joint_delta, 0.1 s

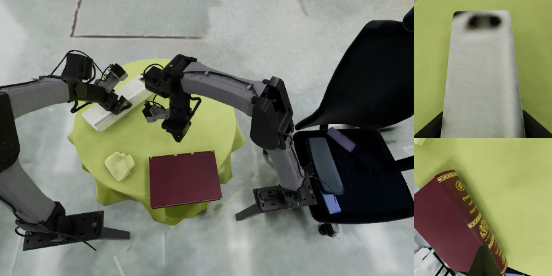R joints 50 127 115 -84 -17 -12, 217 -6 92, -31 10 -94, 82 -47 -32, 0. L joints -14 108 68 -17 23 28, 423 185 50, 38 -48 -79, -75 -66 4, 82. Camera -87 1 719, 42 -15 -90, -15 -98 9

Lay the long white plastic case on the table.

L508550646378610660483
